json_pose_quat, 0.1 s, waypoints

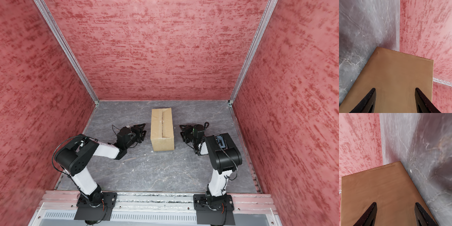R 405 -152 74, 74 56 -38, -39 -12 -91, 53. L 396 93 102, 84 -46 -30, 32 -3 95, 55. Camera -134 -109 878, 65 4 -76, 3 -100 -3
{"right": {"position": [0.405, -0.152, 0.074], "rotation": [0.513, -0.717, 0.422, -0.211], "gripper": 0.053}, "left": {"position": [0.396, 0.093, 0.102], "rotation": [0.526, 0.665, 0.457, 0.268], "gripper": 0.055}}

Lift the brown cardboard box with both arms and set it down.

{"right": {"position": [0.403, -0.138, 0.094], "rotation": [0.551, -0.702, 0.401, -0.210], "gripper": 0.054}, "left": {"position": [0.393, 0.084, 0.093], "rotation": [0.528, 0.673, 0.449, 0.259], "gripper": 0.054}}
